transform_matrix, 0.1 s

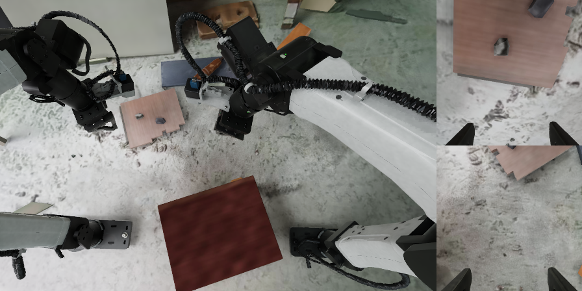R 286 -28 151, 7 40 -92, 98 -19 -1, 69. L 302 281 106, -1 -7 -100, -84 -54 4, 69. Camera 94 -28 597, 27 2 -96, 3 -100 -1
right matrix: 0.180 0.981 0.068 0.286 0.898 -0.192 0.395 -0.028 0.401 -0.010 -0.916 0.151; gripper: 0.069
left matrix: 0.543 -0.840 -0.005 0.302 -0.838 -0.542 -0.070 0.281 0.056 0.043 -0.998 0.106; gripper: 0.069

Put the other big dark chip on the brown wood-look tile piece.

right matrix: 0.183 0.981 0.069 0.286 0.899 -0.195 0.393 -0.028 0.399 -0.010 -0.917 0.151; gripper: 0.070
left matrix: 0.541 -0.841 0.028 0.296 -0.838 -0.542 -0.069 0.282 0.073 0.014 -0.997 0.123; gripper: 0.070
